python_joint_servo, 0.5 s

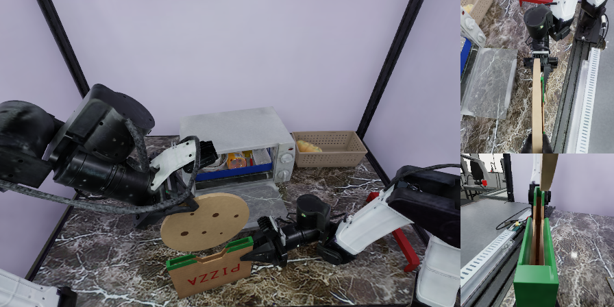R joints 56 106 31 65 -52 -8, 120 -6 123, -28 95 -9, 96 28 -1, 15. L joints -75 77 102 -72 -2 0, 95 89 351, 21 -65 -73, -96 -30 -1, 7. Camera -159 22 684, 75 0 -66, -2 -100 -2
right.servo_j([0.980, 1.848, 0.545, 1.135, -0.912, -0.134])
right.gripper.move(0.015)
left.servo_j([-1.310, 1.348, 1.776, -1.250, -0.042, -0.002])
left.gripper.move(0.007)

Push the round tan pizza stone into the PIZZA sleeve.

right.gripper.move(0.000)
left.servo_j([-1.326, 1.328, 1.701, -1.202, -0.043, 0.000])
left.gripper.move(0.000)
